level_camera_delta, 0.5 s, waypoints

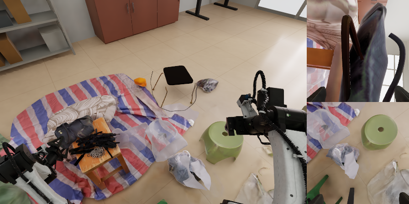R 337 532 346, 2 88 48, 100 -2 0, 94. L -540 824 440, 21 14 97, 0 -99 15, 85. Camera 1240, -1 74 68, 100 2 0

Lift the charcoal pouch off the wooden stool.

R500500500 L502499515501500501438
